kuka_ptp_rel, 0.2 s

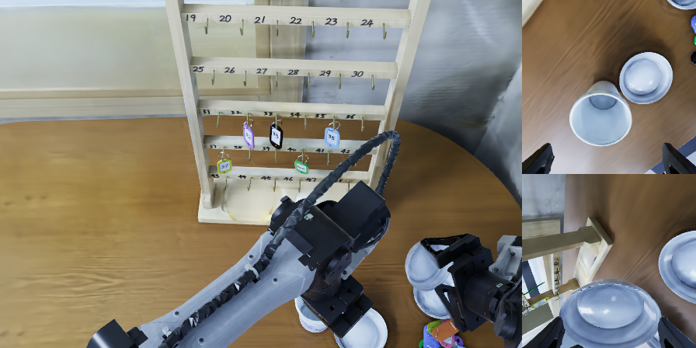R joints -19 77 44 -21 -38 50, 336 -238 122, 64 43 -64, -54 -34 -77, 80. L joints -45 115 103 -69 1 0, 291 -71 126, 10 -11 -99, -72 -70 1, 93. Camera -2 -2 947, 51 2 -86, 1 -100 -2

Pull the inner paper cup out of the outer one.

R: PTP_REL {A1 0.02, A2 -0.01, A3 0.01, A4 0.19, A5 -0.13, A6 -0.01}
R: GRIP(75.2)
L: PTP_REL {A1 0.26, A2 -0.79, A3 -3.78, A4 4.01, A5 -0.38, A6 0.32}
L: GRIP(83.5)
